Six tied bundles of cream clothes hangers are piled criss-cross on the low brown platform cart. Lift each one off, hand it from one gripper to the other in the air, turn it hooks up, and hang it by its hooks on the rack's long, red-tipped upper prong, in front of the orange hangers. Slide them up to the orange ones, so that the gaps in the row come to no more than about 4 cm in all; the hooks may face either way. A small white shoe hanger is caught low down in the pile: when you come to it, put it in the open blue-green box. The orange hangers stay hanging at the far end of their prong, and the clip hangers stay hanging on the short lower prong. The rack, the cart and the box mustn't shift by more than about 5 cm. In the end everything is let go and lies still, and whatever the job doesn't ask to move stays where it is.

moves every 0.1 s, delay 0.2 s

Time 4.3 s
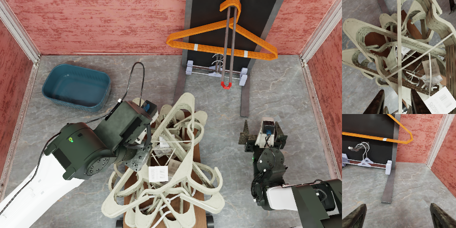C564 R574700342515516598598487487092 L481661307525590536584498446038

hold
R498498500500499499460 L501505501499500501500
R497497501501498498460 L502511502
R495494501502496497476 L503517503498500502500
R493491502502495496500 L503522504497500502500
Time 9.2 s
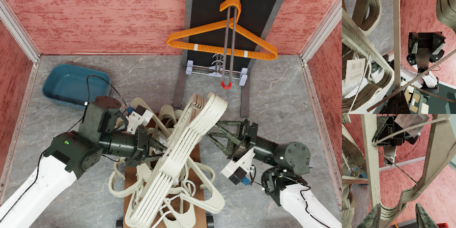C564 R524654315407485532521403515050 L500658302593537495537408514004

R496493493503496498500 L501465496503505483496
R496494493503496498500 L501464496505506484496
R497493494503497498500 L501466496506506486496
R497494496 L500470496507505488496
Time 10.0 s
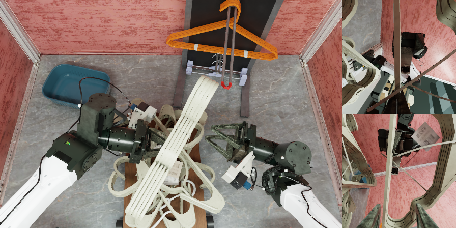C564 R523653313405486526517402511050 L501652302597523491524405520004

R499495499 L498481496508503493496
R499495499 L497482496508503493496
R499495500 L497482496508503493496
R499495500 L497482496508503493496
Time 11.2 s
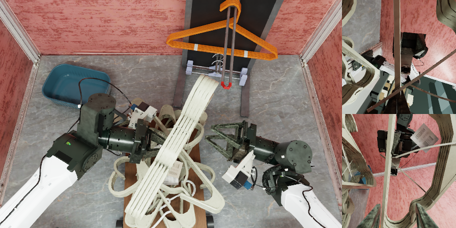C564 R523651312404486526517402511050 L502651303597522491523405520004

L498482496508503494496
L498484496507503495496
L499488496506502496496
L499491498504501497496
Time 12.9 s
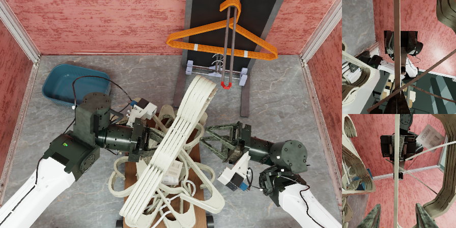C564 R517651311404485522517402512050 L501647302598517489518402512004

R484503516497505500500
R485502515498505500500
R487502513499505500500
R489504512498504500500
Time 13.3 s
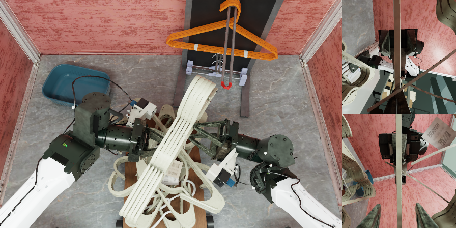C564 R511650313404485524518403513050 L501647302598517490518402512004

R494505510498504500460
R497504509498503500460
R500504508499503500468
R500504507499502500489
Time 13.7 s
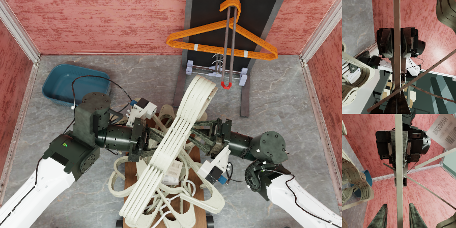C564 R508650315404485525519403513011 L501647302598517490518402512004

R500506506
R500506506498502499500
R500505506498502499500
R500505506498502499497
R500506506498502499497
R500506506498502499497 L500501499499500501536
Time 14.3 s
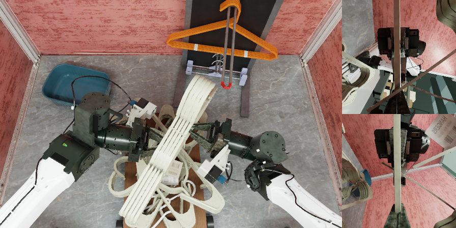C564 R508650315404485525519403513004 L501647302598517490518402512004

R500506506498502499497 L500501499499500501536
R501505505 L500501500499500501525
R501500504 L501506502498500502500
R502497503501502502497 L502508503497499503500
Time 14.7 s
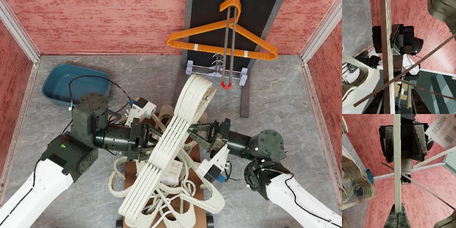C564 R508652316404488526516403516004 L500645301598515490516402509039

R502497503501502502497 L502508503497499503500
R502496503501502502497 L499508504497499503500
R502496503501502502497 L496508504497499503500
R502496503501502502497 L488506505496499503500
R502497503501502502497 L480505505496499503500
R499494502499502504497 L471503505496499503500
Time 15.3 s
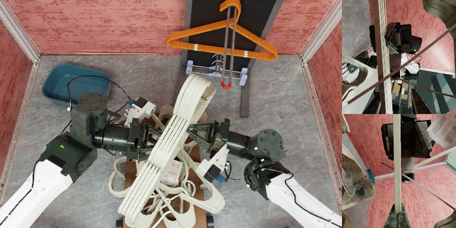C564 R508653316404488526516403516004 L500645301598515489516402509039

R496492502497503505497 L466501503496500503500
R493488503493504508497 L466511499498500505500
R492484506491506509497 L468523495499500507500
R493481512489509511497 L472537488502501510500
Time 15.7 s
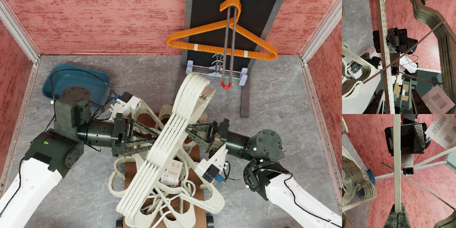C564 R506652315404488527518403519004 L489642305599515494515401505039

R494478517488512511497 L475543485504500512500
R493478525488515511497 L479542481508501515500
R493480531488518510497 L482542479510502517500
R494486537489522508497 L485543478511503521500
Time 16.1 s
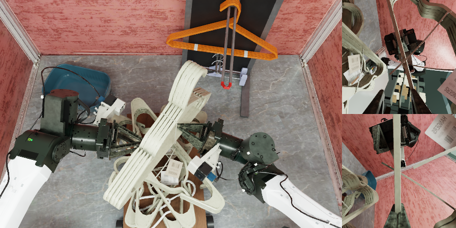C564 R502650317408486535525408529004 L481648302597522496522403495039

R497490541490524506497 L486544478510503523500
R500492543491526504497 L487541477510504525500
R503492545493528502497 L489538476510504526500
R506493543494529501497 L491535476509506527500
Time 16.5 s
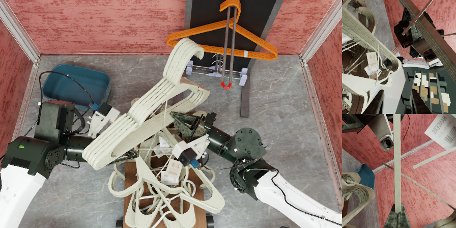C564 R499651327416490554533412535004 L478654297593537501536410475039

R508495541496529500497 L491533477509506527500
R511497538497529498497 L490530481508506527500
R513498535499528496497 L490525483509507528500
R514498531500528495497 L489520486510507528500
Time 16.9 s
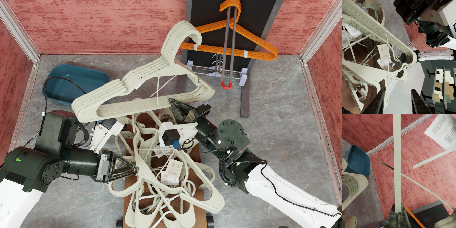C564 R499654338433501574537413534004 L478660291584554502549424457039

R515497527502527494497 L489518487511508528500
R516497523502526493497 L486519488510508528500
R517497520503526493497 L485520489510508529500
R518495517503524493497 L483521491510508529500
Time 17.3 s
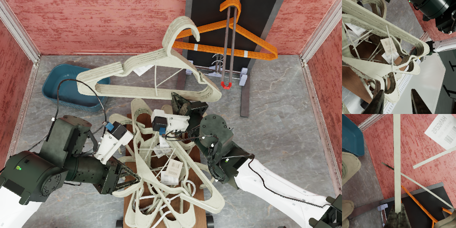C564 R501661345454512588533411530004 L478660287573568505557443440039

R517493514504523494497 L482522492510508529500
R514488510505517497497 L483522496505505525500
R513485508506515498497 L482522497505505525500
R512484507506513499497 L482522498505505525500
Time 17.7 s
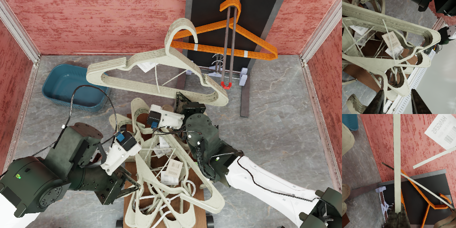C564 R506666348474519595526407526004 L477661284561578510558464427039

R509482507506511501497 L483520496504505523500
R508482506506510501497 L482520497505506523500
R508482505506510501497 L481521497506506523500
R506481505506508503497 L483520497503505521500
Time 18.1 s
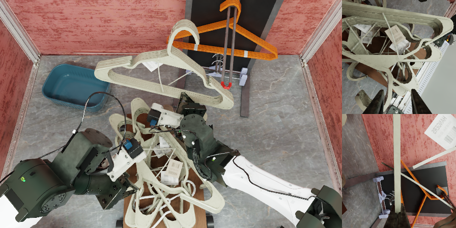C564 R509667349485521597522405524004 L476663284552584514557478421039

R503481505506505504497 L483520497502504520500
R501480505506503505497 L483521498502504519500
R499480505506502506497 L485519497500503517500
R498479504506502507497 L485518497499501515500
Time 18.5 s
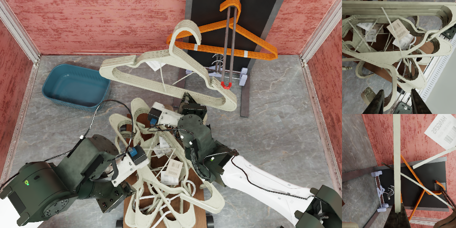C564 R511667349491521597520405523004 L475665283545588518554489417039

R498479505507502507497 L485518497497500514500
R498479505507502507497 L486518496496500513500
R498479505507502507497 L487517496496500512500
R497479504507501507497 L487518495495500512500
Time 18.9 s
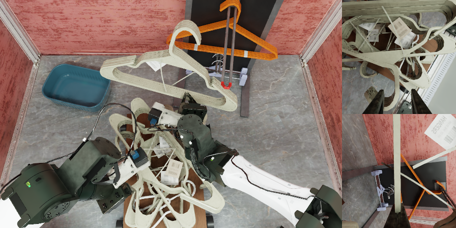C564 R511667349491522597519405523004 L474665284543588520553493416039

R497479505507501507497 L487518495495500512500
R497479505507501507497 L487517495495500512500
R497479504507501508497 L487517495495500512500
R497479504507501508497 L487518495495500512500
R497479505506501508497 L487517495495500512500
R497479504506501508497 L487517495495500512500
R497479504507501508497 L487517495495499512500
R497479504507501508497 L487518495495499512500
R497479505507501508497 L487517495495499512500
R497479505507501508497 L487517495495499512500
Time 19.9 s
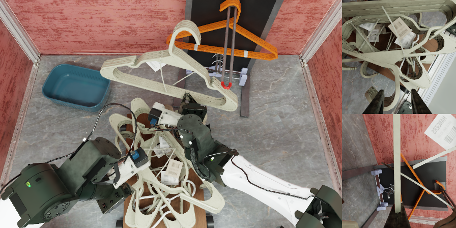C564 R511667349491522597519404523004 L474665284543588520553494415039

R497479505507501508497 L487517495495499512500
R497479504507501508497 L487517495495499512500
R497479504507501508497 L487517495495500512500
R497479504507501508497 L488516495495500511500
R497479504506501508497 L491512496496500508500
R497479504506501508497 L492509496497500506500
R497480504506501508497 L493508496497500506500
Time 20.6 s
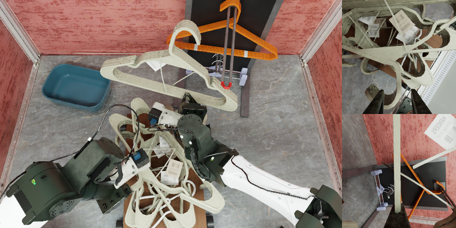C564 R511667349491522597519404523004 L473667283538591519554495416039

R498481504506501507497 L493508496497500506500
R498482504506501507497 L493508496497500505500
R498483504506501507497 L494508496497500505500
R498483504506501507497 L494508497497500505500
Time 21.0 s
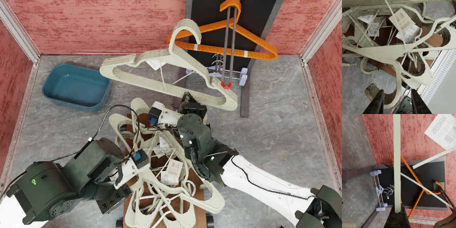C564 R511666349491521597519404522004 L473667283538591518553495416039

R498483504506501507497 L494508497497500505500
R498482504506501507497 L494508497497500505500
R498482504506501507497 L494508497497500505500
R498483503506501507497 L494508497497500505500
R498484503505501506497 L494507497498500505500
R498484503505501506497 L495505498498500503500
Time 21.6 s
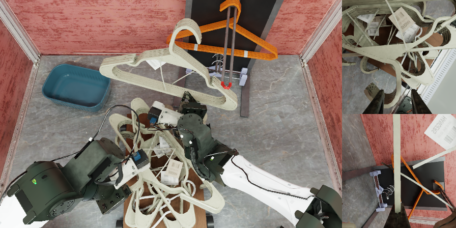C564 R511666349491520598520404522004 L473668283536592517554495416039

R498485503505501506497 L497503498
R498486503505501506497 L498502499
R498486503505501506497 L499502499
R498486503505501506497 L498502500
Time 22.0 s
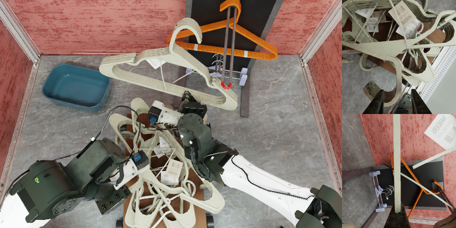C564 R511666349491520598520404521004 L472669283534592516554495416039

R498486502504501506497 L499502500
R499486502504501506497 L499502500
R498486502504501506497 L499502499
R498486502504501506497 L499502499
R498486502504501506497 L499502500
R498486502504501506497 L499501500
R498487502504501505497 L499501500
R498488502504500505497
R499491502503500504497 L499501500
R499494501502500503497
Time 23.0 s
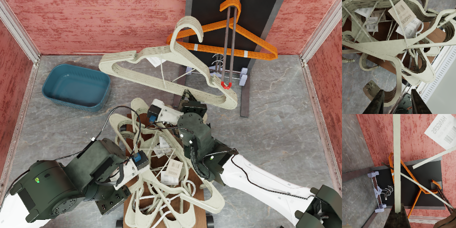C564 R510664350492518598523404519004 L472669283534593516554495416039

R499495501502500503497
R500495501502500503497
R502497508502499502497 L501506501501500500500
R505498514 L503512502502500500500
R511501525502498500497 L506516504503500499500
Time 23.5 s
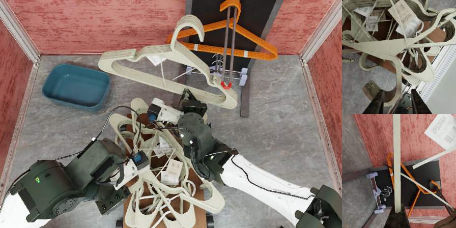C564 R510663350492517598523405519004 L471669282533593516554495416039

R517503535502496499497 L510513506505500496500
R515502532503496499497 L511506507506499494500
R516503528504494498497 L511502508506499494500
R516504525504493497497 L511501508505499494500
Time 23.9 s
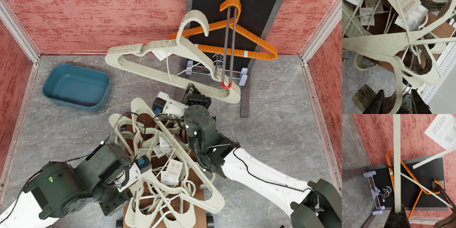C564 R517666359494518598523404519004 L472677282530594514553496415039

R514503521505493497497 L510501507504499495500
R519509519504493496497 L510503506503499495500
R524516518504494495497 L510504506503499496500
R522518514503494495497 L510504505503499496500
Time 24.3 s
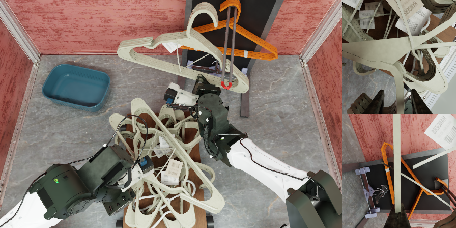C564 R523667366492515599520403517004 L473679283532593516553497415039

R523521514503494494497 L510504505503499496500
R524521515504494494497 L510504505502499496500
R517514511504494495497 L509502505502499496500
R518512510504494495497 L508499504502499496461
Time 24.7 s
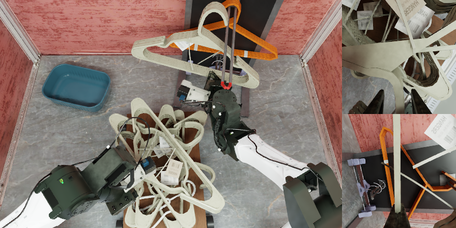C564 R533673372492515599515402516004 L474682284532593517553497415039

R517510509504494495497 L507497504502499497461
R520510510505494495497 L506497503502499497482
R524513511505495494497 L505497504502499497494
R525515511505495493497 L505497504502499497494
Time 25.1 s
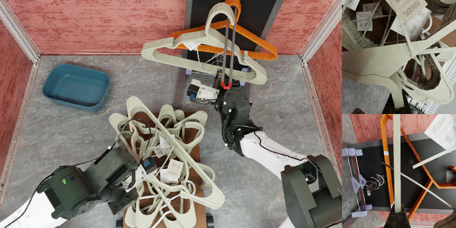C564 R540675377491512599511402513004 L475683284533593517553497415007

R524514511505495492497 L505497504502499497494
R519514515505494493497 L505493504503499497494
R514514520506494494497 L505489504503499496494
R508513525506494496497 L506480504504499495494
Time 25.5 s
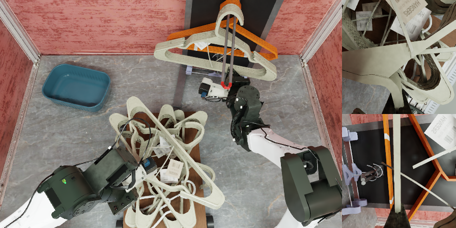C564 R550680382493511599505401511004 L475683284533593517553496415007

R503506528507495497497 L506472504504499494494
R501497525507495498497 L506460505506499492494
R501491522507495499497 L509451507507499489494
R502493519505496499497 L512447508508499487494
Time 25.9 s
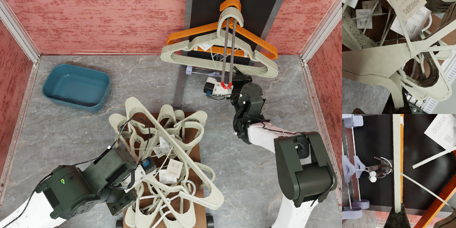C564 R554688391492510599502401510004 L474680283532593516554496416007

R504496519504496498497 L513447507507498486494
R504504512503497498497 L514451506506497486494
R504510507501497498497 L515453505504495485494
R505517502500498497497 L516455504502494484494
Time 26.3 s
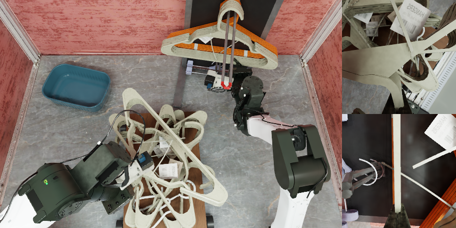C564 R554686397489505599501400505004 L475669284537591520554496416007

R505519501499498497497 L517455504500493483494
R505517500499498498540 L519455503499493482494
R504514499498498498540 L520455503499493481494
R503513499498498498539 L521456503498492481494
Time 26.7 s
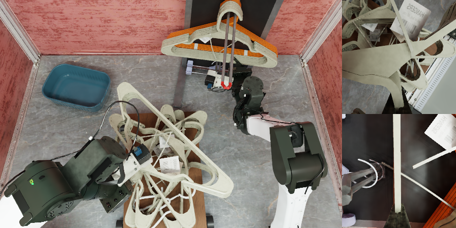C564 R555688398489503599500400503016 L477661284542588520559490420007

R501518498495498498514 L521456503497492481494
R501522494494498498507 L522456503496491480494
R502524490493498498500 L522456503496491480494
R503525482492498498500 L521455503495491479494
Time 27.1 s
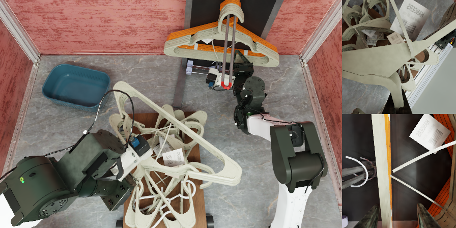C564 R555684398489499599501400499055 L480654283549585518564479426007

R504526474491498497500 L522454504494491479494
R505523465492498497500 L522454504494491479494
R505512461494498498500 L522454504493492479494
R505504460495497501495 L522454504492492479494
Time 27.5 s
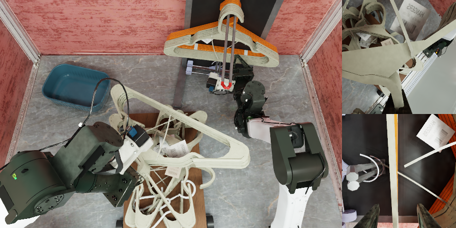C564 R556689393489502599500400502055 L484646283556581515568465436007

R504502460493496504495 L522454504492492479494
R503502462491494508500 L522453504492492479494
R503503463488492511500 L521453503491493479494
R503506465484490514500 L521452503490493479494
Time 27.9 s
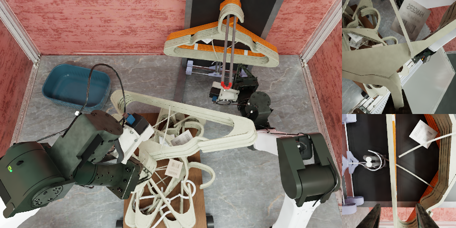C564 R557684382488501599504400501051 L489639284564576511569450448007

R501510465480488516500 L521452503490493479494
R498513464478487518500 L521452503490494479494
R496516464475486520500 L521452502489494479494
R494518463473485521500 L521452503489495479494
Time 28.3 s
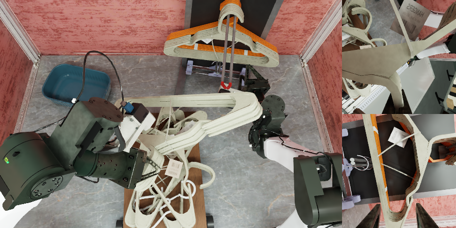C564 R559673374480500598520402504051 L494632285571570506567436463007

R494519463472485522500 L520452503489495478494
R493519463471485522500 L520452502488496478494
R492518463471485522500 L520451503489496478494
R491515463471485523500 L521449504490497477494
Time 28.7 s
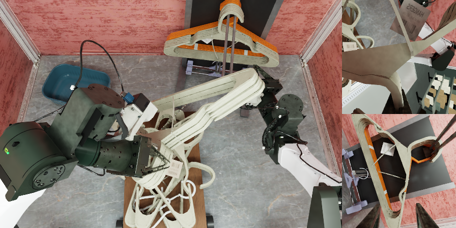C564 R560665366469505595538409517051 L498625286577563501562424482007

R491508463472485524500 L521448504490497477494
R490501463473485524500 L520448505490497477494
R489498463473485524500 L520448505491498477494
R488498463473485524500 L519449505491498477494
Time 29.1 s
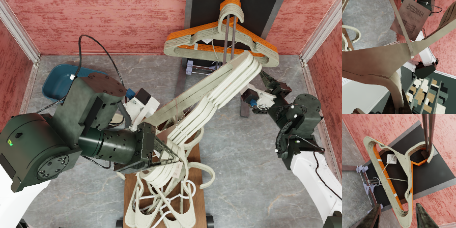C564 R559658358457511590553423535051 L503619287583555496555417501007

R488499462472485525500 L518450505492499478494
R488499462472485525500 L517451505492499478494
R487497462472485525500 L517452506493500478494
R487494462472485525500 L515455505494500479494
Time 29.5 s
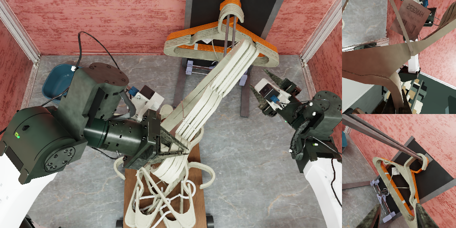C564 R558648350445511583563441550051 L507615289589546493546414520007

R486493462472486526500 L515459505494501480494
R487492462472486526500 L514465505495501482494
R487492463471486526500 L512466505496501483494
R487491465471486525500 L509467504499502484494
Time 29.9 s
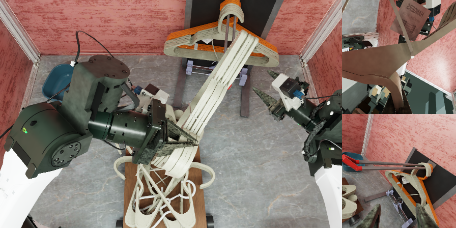C564 R555638341434508575568464564051 L511611291592537490538414535007

R487490466471487525500 L506466502501502484494
R487491467471487524500 L504467500504503485494
R488490468471487524500 L502469498507503487494
R489490471471487524500 L499467496509503487494
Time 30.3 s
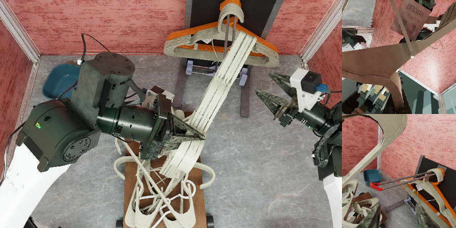C564 R552628333425504566566490575051 L514611293594533489534417545007

R490491473471488523500 L499467496510503487494
R492498480476490517500 L499468495510503488494
R493498483478491514500 L498468495510503488494
R493498485480492513500 L498469495511504488494
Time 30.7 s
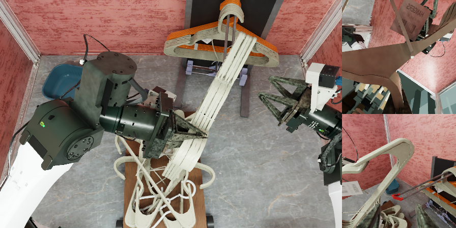C564 R549621326419499559558516580051 L514611293594532489533418546007

R494500487481493512500 L498469495511504488494
R494501488483493511500 L498469495511504488494
R494502489484493509500 L498469495511503488494
R494503491485494508500 L498469495511503488494
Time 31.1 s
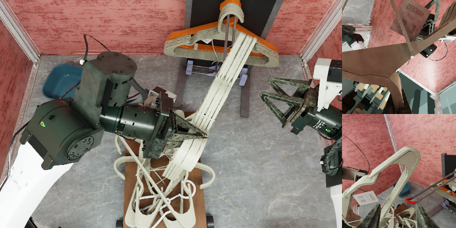C564 R548617323416497555551531580051 L514611293594531488533418546007

R495504492486495507500 L498469496511503488494
R494505493487495506500 L497469495511503489494
R493506494487495506500 L497469495511503489494
R492506494488495505500 L497469495511503488494
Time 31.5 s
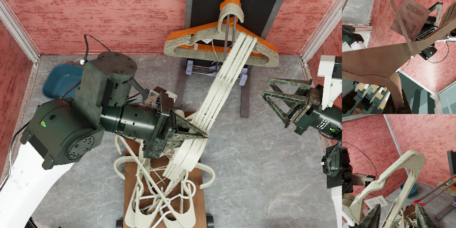C564 R547614321415495553546541579051 L514611293594531488533418546007

R495508496489496504500 L497469495511503488494
R497510497491497502500 L497469495511503489494
R499512498492497501500 L497468495511503489494
R499513499493497501500 L497468494511503488494
